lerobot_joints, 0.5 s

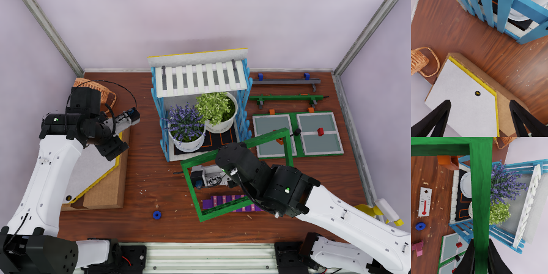R joints 56 76 75 -46 23 -63, 249 -37 262, 67 32 -68, 64 22 74, 16. L joints -1 85 81 -66 2 52, 331 285 195, 33 -5 -94, -78 -58 -24, 83. Camera 9 11 875, 42 0 -91, -2 -100 -1
{"right_j1.pos": 56.4, "right_j2.pos": 76.2, "right_j3.pos": 75.4, "right_j4.pos": -46.1, "right_j5.pos": 22.6, "right_j6.pos": -62.9, "right_grip.pos": 17, "left_j1.pos": -1.5, "left_j2.pos": 85.0, "left_j3.pos": 81.5, "left_j4.pos": -66.1, "left_j5.pos": 2.3, "left_j6.pos": 52.2, "left_grip.pos": 90}

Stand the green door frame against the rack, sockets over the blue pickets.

{"right_j1.pos": 63.2, "right_j2.pos": 76.6, "right_j3.pos": 65.5, "right_j4.pos": -16.9, "right_j5.pos": 37.6, "right_j6.pos": -73.7, "right_grip.pos": 0, "left_j1.pos": -1.2, "left_j2.pos": 85.3, "left_j3.pos": 81.8, "left_j4.pos": -66.5, "left_j5.pos": 2.3, "left_j6.pos": 52.7, "left_grip.pos": 91}
